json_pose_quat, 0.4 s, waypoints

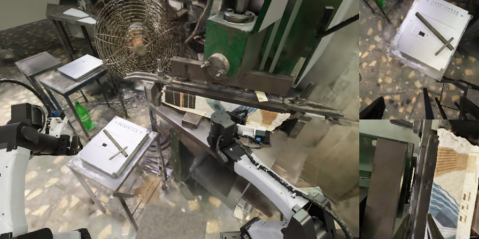R 354 -308 360, 67 -74 -3, -16 -11 -98, 21. L 276 348 309, 48 -2 -88, -4 -100 0, 93. Camera -122 -41 863, 68 -3 -73, -5 -100 -1
{"right": {"position": [0.354, -0.308, 0.360], "rotation": [0.187, -0.320, 0.641, -0.673], "gripper": 0.021}, "left": {"position": [0.276, 0.348, 0.309], "rotation": [0.003, 0.969, -0.018, 0.248], "gripper": 0.093}}

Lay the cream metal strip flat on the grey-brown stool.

{"right": {"position": [0.364, -0.361, 0.392], "rotation": [0.212, -0.216, 0.688, -0.660], "gripper": 0.020}, "left": {"position": [0.276, 0.348, 0.308]}}
